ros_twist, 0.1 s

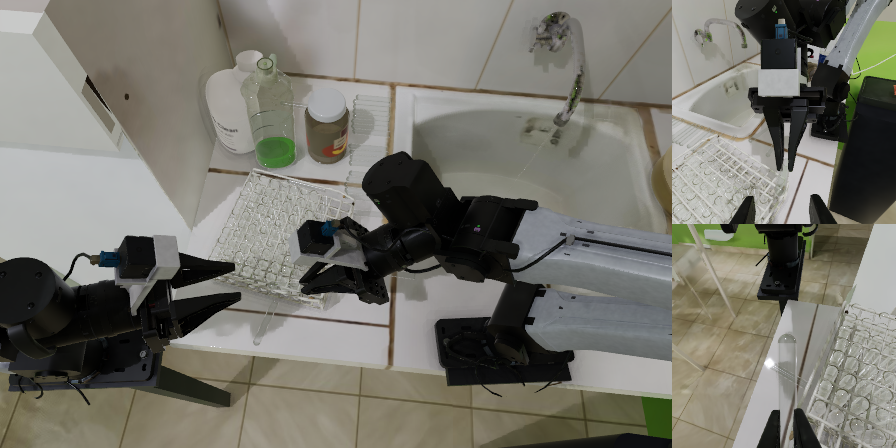R 62 -25 133, -18 83 -53, 98 15 -10, 10. L 44 67 205, 25 -95 -19, -97 -26 4, 34. Camera -113 -43 685, 43 -3 -90, -4 -100 1

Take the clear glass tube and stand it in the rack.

right_twist: {linear: {x: 0.007, y: 0.021, z: 0.026}, angular: {x: 0.22, y: 0.05, z: 0.07}}
right_gripper: {position: 0.000}
left_twist: {linear: {x: 0.006, y: -0.008, z: -0.010}, angular: {x: 0.00, y: 0.00, z: 0.00}}
left_gripper: {position: 0.034}
